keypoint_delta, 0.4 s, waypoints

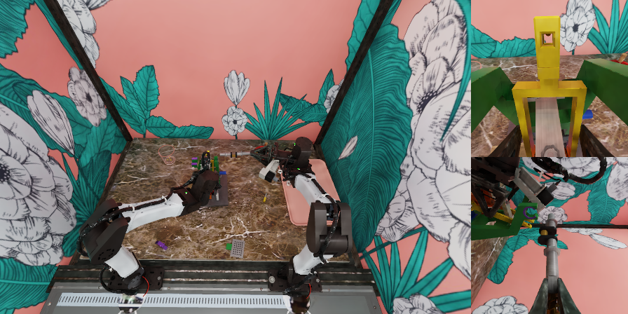R 80 604 509, -98 0 19, 0 -100 -1, 10. L -108 735 507, 2 41 91, 100 1 -3, 61. Camera 910, 1 78 63, 100 -2 0

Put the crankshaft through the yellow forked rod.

R500499499500491501500511502 L500498500485501501515502500
